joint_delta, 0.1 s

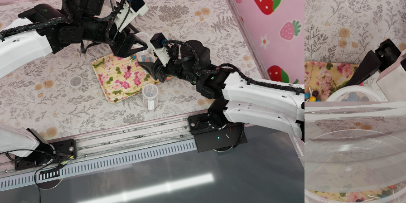R joints 42 46 13 17 -6 -3, 217 -89 165, 65 71 -28, 74 -67 1, 54. L joints -51 89 79 -32 23 11, 223 -73 250, 13 -78 -62, -96 -25 11, 56. Camera -146 -33 710, 35 -8 -93, -20 -98 1

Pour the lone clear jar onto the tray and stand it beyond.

R501498503472515484485 L579491514443584600484
